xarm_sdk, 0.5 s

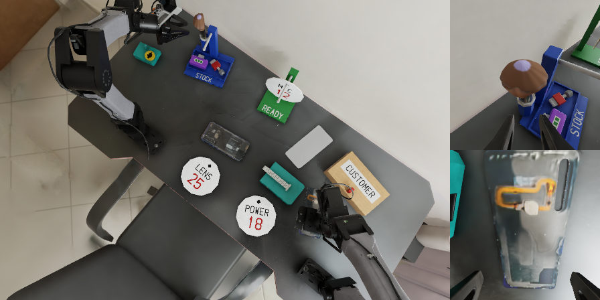R 131 -245 31, 0 1 -100, 42 -91 -1, 92. L 349 463 136, 69 -58 -43, -64 -77 0, 29. Camera -6 7 952, 15 12 -98, 63 -78 0
right.set_servo_cartesian([131.4, -245.3, 31.0, -179.4, -0.5, 25.0])
right.set_gripper_position(850)
left.set_servo_cartesian([348.7, 463.1, 136.2, -179.8, -64.6, -40.2])
left.set_gripper_position(268)

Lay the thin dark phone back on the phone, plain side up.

right.set_servo_cartesian([129.8, -247.0, 31.0, -179.7, 0.0, 25.0])
left.set_gripper_position(265)
